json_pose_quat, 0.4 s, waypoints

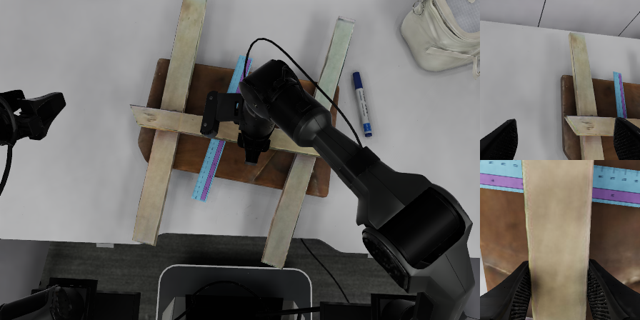R 320 -23 110, -2 7 -100, 99 -13 -2, 38. L 306 289 294, 68 -35 -65, -15 -93 34, 72. Camera 102 -9 859, 22 1 -98, 4 -100 0
{"right": {"position": [0.320, -0.023, 0.110], "rotation": [0.030, -0.752, -0.658, -0.016], "gripper": 0.038}, "left": {"position": [0.306, 0.289, 0.294], "rotation": [0.190, 0.907, -0.002, 0.376], "gripper": 0.072}}

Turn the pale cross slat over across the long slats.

{"right": {"position": [0.323, -0.024, 0.110], "rotation": [0.020, -0.750, -0.660, -0.020], "gripper": 0.000}, "left": {"position": [0.294, 0.304, 0.287], "rotation": [0.063, 0.905, -0.149, 0.395]}}
